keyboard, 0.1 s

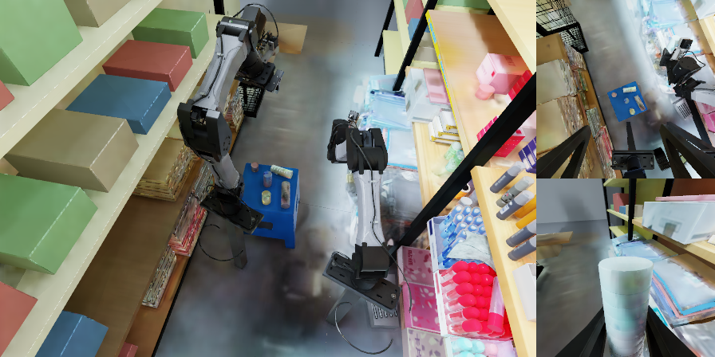R 353 844 907, 53 28 80, 84 -2 -55, 45. L -13 537 781, 27 87 42, 86 -2 -52, 92. Camera 1321, 0 79 61, 100 0 0

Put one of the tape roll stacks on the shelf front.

R> d9 r7 s4 i1 l1 x45
